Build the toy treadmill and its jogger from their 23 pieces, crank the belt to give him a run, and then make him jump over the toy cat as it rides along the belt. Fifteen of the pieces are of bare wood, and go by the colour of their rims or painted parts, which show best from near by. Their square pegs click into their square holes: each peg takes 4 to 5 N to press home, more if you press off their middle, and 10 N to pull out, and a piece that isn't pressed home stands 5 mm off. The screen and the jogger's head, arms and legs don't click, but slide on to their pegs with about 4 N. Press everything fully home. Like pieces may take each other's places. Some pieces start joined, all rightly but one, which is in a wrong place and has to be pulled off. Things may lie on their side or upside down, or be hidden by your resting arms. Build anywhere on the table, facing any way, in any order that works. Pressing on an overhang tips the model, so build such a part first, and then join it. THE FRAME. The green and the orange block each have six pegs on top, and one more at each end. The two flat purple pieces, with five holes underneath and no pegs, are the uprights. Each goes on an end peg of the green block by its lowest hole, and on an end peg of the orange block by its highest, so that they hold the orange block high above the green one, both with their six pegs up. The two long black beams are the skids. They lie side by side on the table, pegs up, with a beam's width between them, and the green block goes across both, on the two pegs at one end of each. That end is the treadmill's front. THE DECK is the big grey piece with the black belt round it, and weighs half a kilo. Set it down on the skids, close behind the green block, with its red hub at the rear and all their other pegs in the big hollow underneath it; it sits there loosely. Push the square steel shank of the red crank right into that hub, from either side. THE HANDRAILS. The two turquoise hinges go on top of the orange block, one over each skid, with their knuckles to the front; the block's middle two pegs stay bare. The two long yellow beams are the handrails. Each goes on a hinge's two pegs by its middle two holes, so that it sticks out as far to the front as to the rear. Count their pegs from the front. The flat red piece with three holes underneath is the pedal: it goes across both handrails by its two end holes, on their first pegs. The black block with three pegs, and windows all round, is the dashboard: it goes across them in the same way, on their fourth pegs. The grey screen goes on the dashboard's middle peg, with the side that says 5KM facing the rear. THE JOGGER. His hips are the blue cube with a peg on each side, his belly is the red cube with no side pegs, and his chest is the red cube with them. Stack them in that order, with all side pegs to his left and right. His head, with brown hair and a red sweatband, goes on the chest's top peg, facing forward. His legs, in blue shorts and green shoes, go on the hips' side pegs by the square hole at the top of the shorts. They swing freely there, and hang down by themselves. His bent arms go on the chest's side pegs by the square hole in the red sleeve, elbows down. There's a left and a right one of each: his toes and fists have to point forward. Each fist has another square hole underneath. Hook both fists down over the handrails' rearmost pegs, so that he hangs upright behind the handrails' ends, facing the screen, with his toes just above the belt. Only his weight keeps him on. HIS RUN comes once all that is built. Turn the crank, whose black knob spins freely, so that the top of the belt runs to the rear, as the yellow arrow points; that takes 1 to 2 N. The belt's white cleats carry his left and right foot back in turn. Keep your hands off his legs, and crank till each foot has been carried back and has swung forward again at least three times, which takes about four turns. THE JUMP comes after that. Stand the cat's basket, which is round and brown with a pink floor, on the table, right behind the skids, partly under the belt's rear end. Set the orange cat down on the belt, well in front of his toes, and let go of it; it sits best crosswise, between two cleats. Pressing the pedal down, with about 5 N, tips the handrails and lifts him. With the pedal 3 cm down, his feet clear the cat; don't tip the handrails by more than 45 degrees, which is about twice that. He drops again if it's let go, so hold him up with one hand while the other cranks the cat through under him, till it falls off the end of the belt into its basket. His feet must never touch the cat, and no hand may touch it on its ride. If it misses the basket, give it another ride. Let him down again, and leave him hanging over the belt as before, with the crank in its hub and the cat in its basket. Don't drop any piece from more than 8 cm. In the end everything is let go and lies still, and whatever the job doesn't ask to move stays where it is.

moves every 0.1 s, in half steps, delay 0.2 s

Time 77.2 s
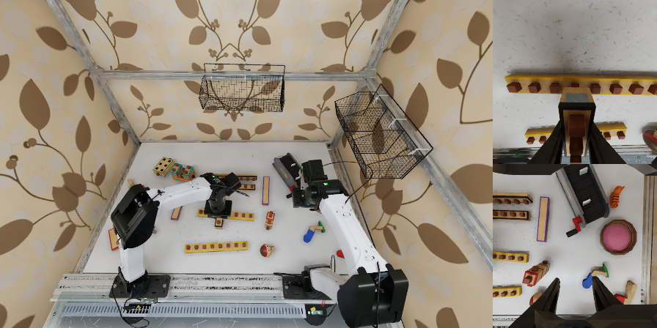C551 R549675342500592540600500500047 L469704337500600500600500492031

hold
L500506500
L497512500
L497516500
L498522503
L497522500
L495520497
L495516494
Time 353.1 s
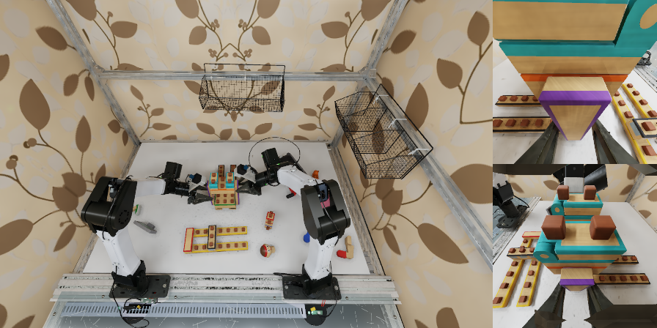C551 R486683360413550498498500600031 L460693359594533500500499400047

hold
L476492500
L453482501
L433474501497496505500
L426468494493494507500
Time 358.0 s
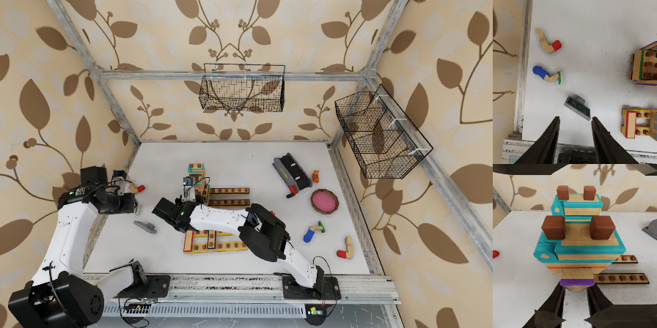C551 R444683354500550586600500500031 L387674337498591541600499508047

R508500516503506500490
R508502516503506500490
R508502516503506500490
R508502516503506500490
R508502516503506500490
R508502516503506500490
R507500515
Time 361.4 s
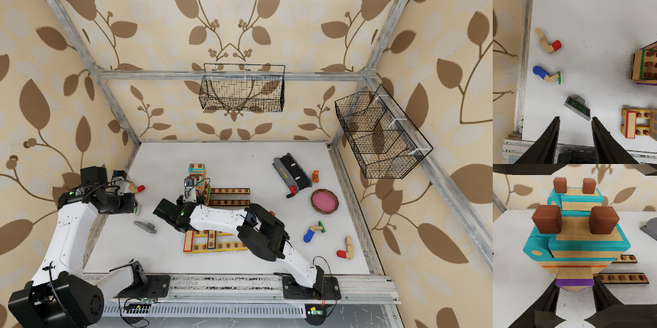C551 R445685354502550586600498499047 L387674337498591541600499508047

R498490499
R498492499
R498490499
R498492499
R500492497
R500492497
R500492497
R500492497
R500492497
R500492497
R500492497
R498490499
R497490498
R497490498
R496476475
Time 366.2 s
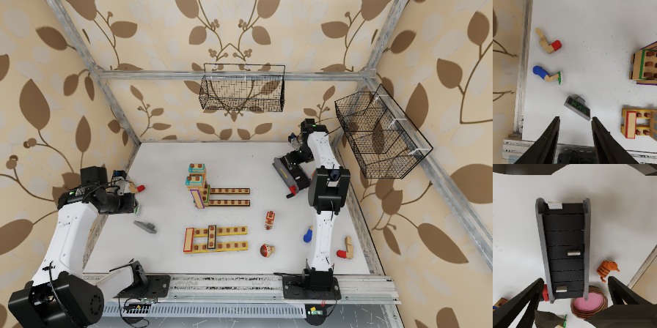C551 R558690396497598518592496540093 L387674337498591541600499508047

R474528499491496509500
R475528497491496509500
R475530497491496509500
R475530497491496509500
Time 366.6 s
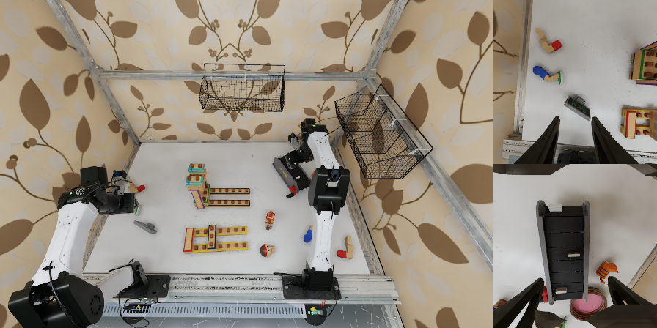C551 R558689397497598519592495540093 L387674337498591541600499508047

R475530497491496509500
R473528496491496509500
R475528497491496509500
R478526497493496507500
R481522496493496507500
R483518496494498505500
R483518496494498505500
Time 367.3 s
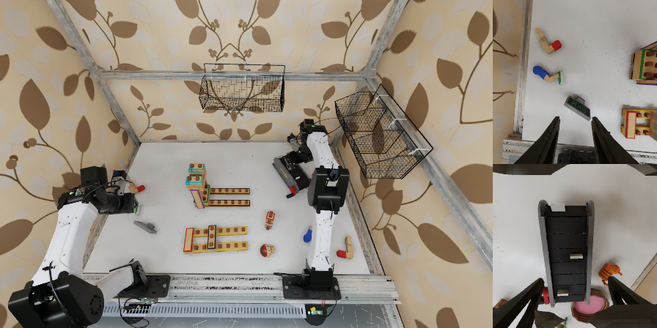C551 R557691397495598518591497540093 L387674337498591541600499508047

R483518496494498505500
R483518496494498505500
R483518496494498505500
R483518496494498505500
R485518497494498505500
R491514496495498504500
R495504497
hold
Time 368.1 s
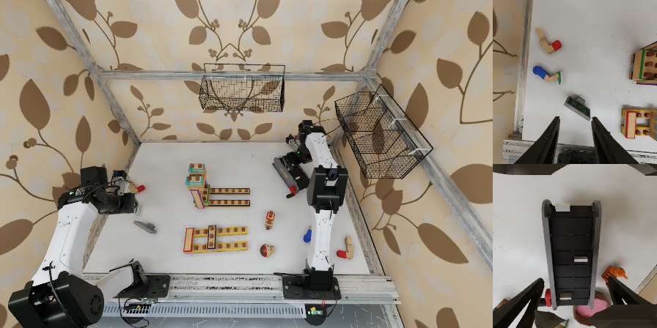C551 R555693397493599516591500542093 L387674337498591541600499508047

R500496497
hold
R497514500
R496528499
R494536501
R497532505
R496522512
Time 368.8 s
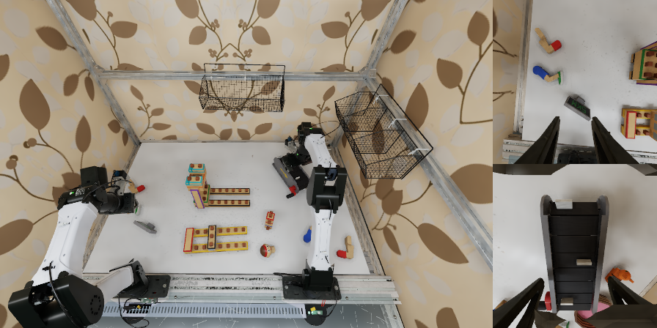C551 R555696396493599514591501542093 L387674337498591541600499508047

R499522512
R499524509
R498524506
R497524508
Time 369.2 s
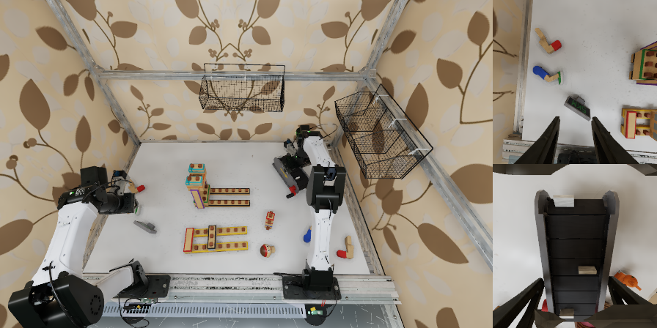C551 R554700397493599515591500542093 L387674337498591541600499508047

R498524506
R498518506
R499514502
R499508502
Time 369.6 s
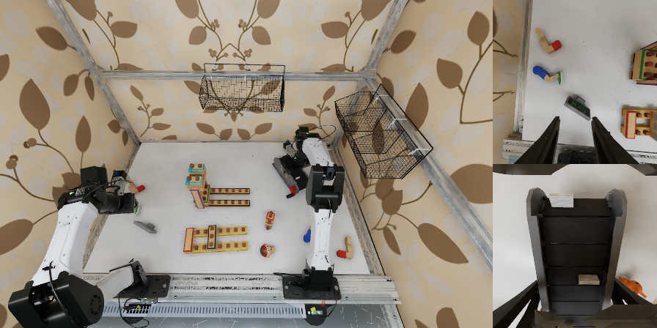C551 R554703397492599515591500542093 L387674337498591541600499508047

R500506500500500500464
R500504500500500500464
R500504500500502500476
R500504500500502500476
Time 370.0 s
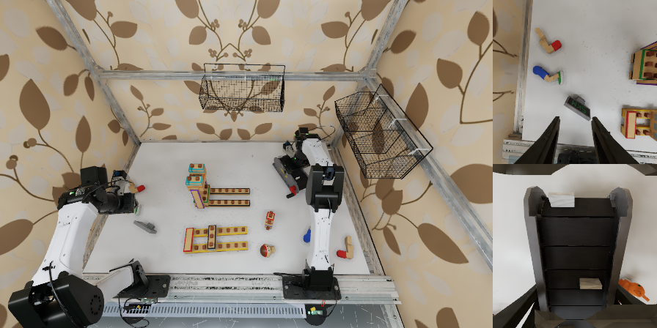C551 R554704398492599515591500542082 L387674337498591541600499508047

R500504500500502500476
R500504500
R500504500
R500504500
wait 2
R500504500
R500504500
R500504500
R500478500 L524504507495500504500
R502452501 L550508513491500506500
R502412501 L590508518489498512500
R500374503 L609508519489490519500
R498356496507496500490 L624498515501484526500
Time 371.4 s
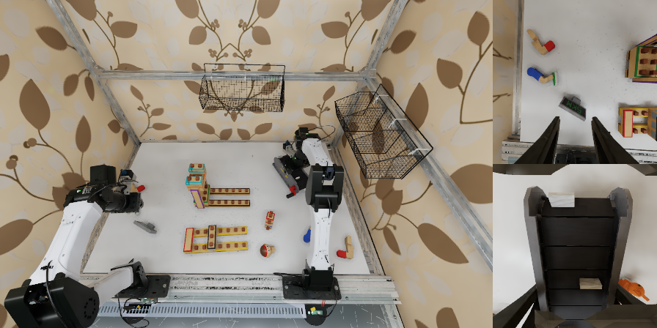C551 R554703398492599513591502542082 L396676338498592538600501502047

R495356487511492498490 L623488514514478529500
R485384455506472499490 L620486511531476525500
R474402433501454498490 L619486516542476520500
R464408423504440498490 L621494523552478510500
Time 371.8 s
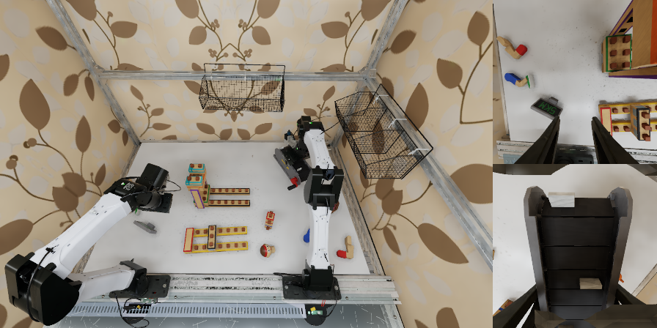C551 R554689400492598516590500543082 L420677339492592537599511494047

R458394421510432500490 L629496533560482501500
R437390433517430504490 L635508537566486490500
R422396444520428507490 L640518538568492484500
R394418452517428507490 L633536538567492479500
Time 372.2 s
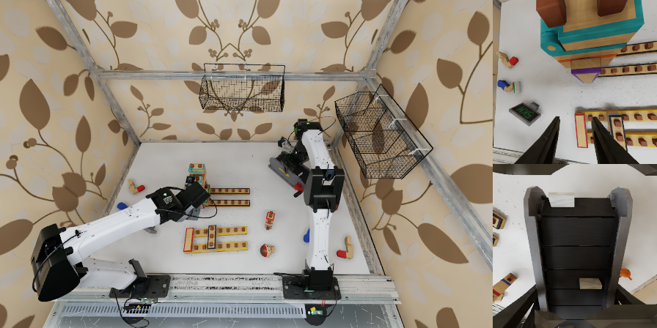C551 R548686388490599505574504567082 L446680338487582556598518495047

R375436455514430508490 L625550535563494476500
R366446461514436508490 L614554522563494471500
R365450463513444509490 L611550510562496465500
R370450466513452509490 L576520510548494470500
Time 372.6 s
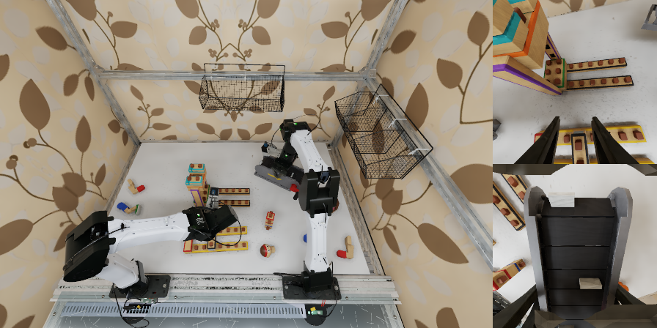C551 R532684383488599503550504587082 L464690339494568573599514495047

R376456468513458509490 L542492517535492476500
R378464465511460508490 L514472522524490480500
R376470463511460508490 L499478519517490490500
R379482460509462509490 L491486513512492496500
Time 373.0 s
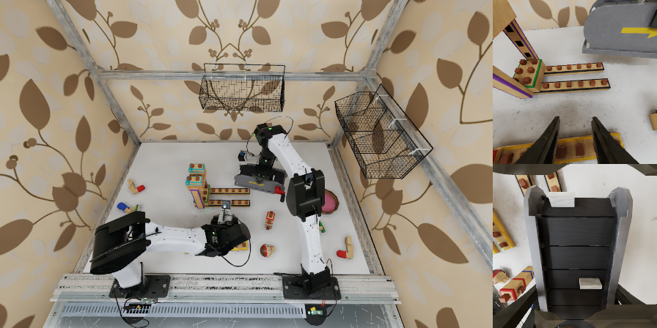C551 R508685375486599500523504597082 L477696338504553585600502494047

R383488458509464509490 L490488510510492500500
R421504473509476509490 L490490510510492500500
R457520489509486509490 L489492509509492501500
R488510504507494507490 L489492509507492500500
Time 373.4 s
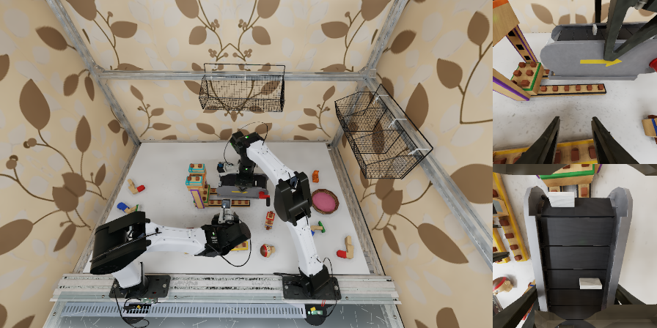C551 R488689367485599498503503600082 L478695339504551586600500495047

R502482514509498509490 L490494507507494500500
R499456522513498509490 L490494507507494500500
R501456516511498508490 L490494507506494502500
R505456511508500506490 L489494509506494502500
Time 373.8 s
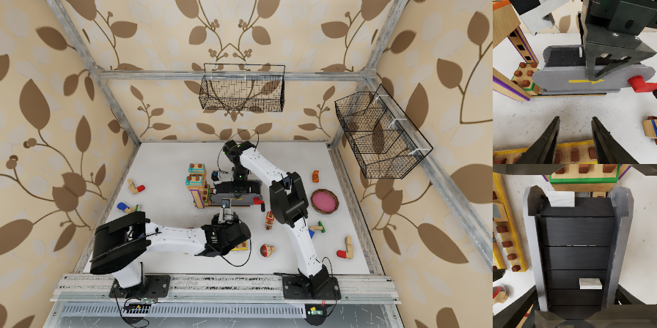C551 R486695366485599496501504600082 L478695339504551586600499496047

R506456509508500506490 L489494509506494502500
R507456507508500506490 L490494507506494502500
R507458507507500507490 L490494507506494502500
R507458507505500506490 L489494509506494502500
R507454507507500505490 L490494507506494502500
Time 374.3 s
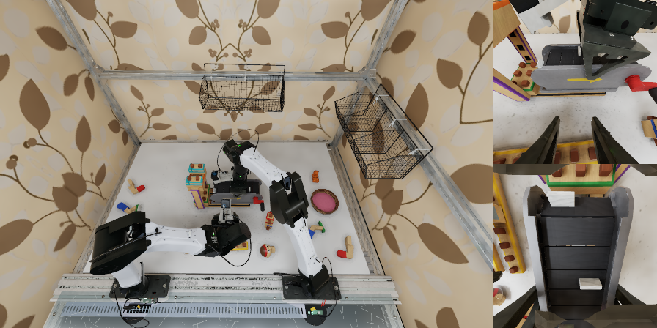C551 R486696366485599497500503600082 L478695339504551586600499496047

R507454507508500506490 L490494507506494502500
R507454507507500507490 L489494509506494502500
R507454507507500507490 L490494507506494502500
R507454507508500506490 L490494507506494502500
R507454507508500506490 L490494507506494502500
R507454507508500506490 L488494506506494502500
R507454507505500506490 L490494507506494502500
R507452507505500506490 L490494507506494502500
R507454507507500505490 L490496507506494502500
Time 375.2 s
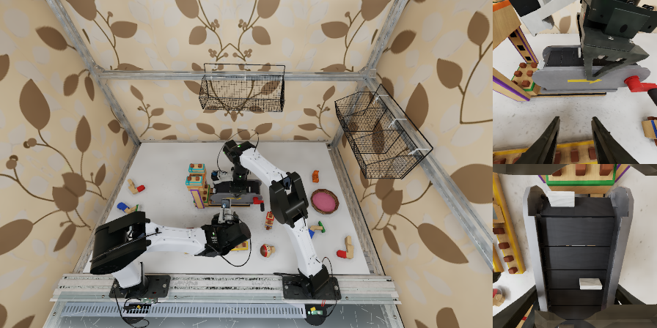C551 R486696366485599497501503600082 L478695339504551586600499496047

R504454508508498506490 L491496506506494502500
R503454507508498506490 L491496506506496502500
R503454507508498506490 L491498506503496502500
R503454507508498506490 L491498506503496502500
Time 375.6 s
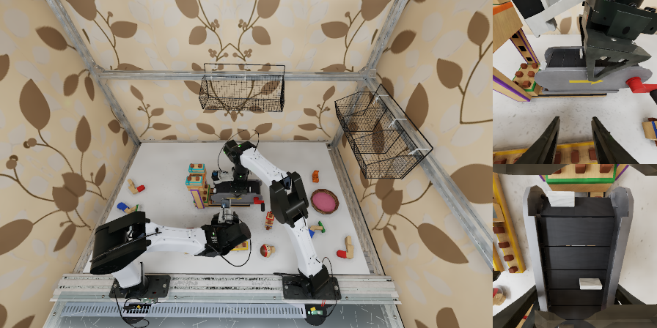C551 R486696366485599497501504600082 L477695339503550587600499496047

R503454507507498507490 L491498506503496502500
R503454507507500507490 L491498506503496502500
R503454507508500506490 L491498506503496502500
R503454507508500506490 L491498506503496502500
R503454507507500507490 L491498506503496502500
R504454508507500507490 L492498504503496502500
R503454507507500507490 L493498503
R503454507507500507490 L496500502
R503454507508500506490
